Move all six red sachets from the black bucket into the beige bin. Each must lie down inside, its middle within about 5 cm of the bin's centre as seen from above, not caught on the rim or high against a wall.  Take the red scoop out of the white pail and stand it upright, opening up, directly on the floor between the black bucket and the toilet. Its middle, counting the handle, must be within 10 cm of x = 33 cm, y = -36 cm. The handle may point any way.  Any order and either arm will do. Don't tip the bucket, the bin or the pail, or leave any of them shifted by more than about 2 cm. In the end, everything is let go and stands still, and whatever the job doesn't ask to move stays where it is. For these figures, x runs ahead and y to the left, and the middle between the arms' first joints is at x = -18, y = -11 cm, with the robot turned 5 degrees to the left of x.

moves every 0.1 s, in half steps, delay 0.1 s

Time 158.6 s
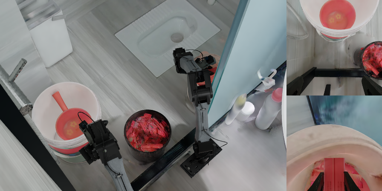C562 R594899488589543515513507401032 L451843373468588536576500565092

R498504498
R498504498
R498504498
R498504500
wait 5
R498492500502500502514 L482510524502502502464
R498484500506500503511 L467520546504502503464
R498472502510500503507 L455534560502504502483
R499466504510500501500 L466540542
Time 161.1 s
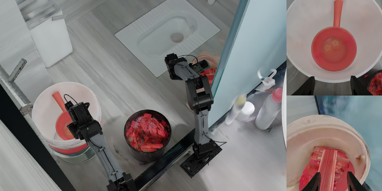C562 R582895479582551525525507403043 L428858404464582545579501562057

R446462482501482506500 L459518549504506503500
R442466480499480508500 L453512558507506505500
R429464474499476510500 L445514571509506505500
R446464482501480508500 L461518549506506503500
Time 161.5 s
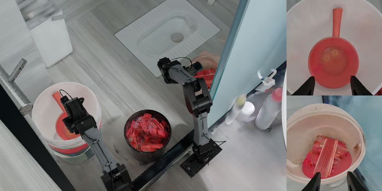C562 R573894475578555531534504406043 L422862413464580547580501560057

R471466492503488505500 L459520549506506503500
R490468499506494503500 L453514558508506503500
R494468501506496501500 L444518569507506505500
R494468501506496501500 L458520551504504503500
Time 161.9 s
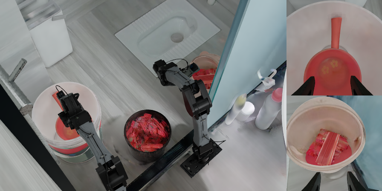C562 R568894473575557533538504408043 L416866422463578550581500559057

R493468503506496501500 L458522551506506503500
R493470505508496501500 L451514558507506505500
R495478505506496501500 L446516565509506505500
R497484506 L456520550506504503500
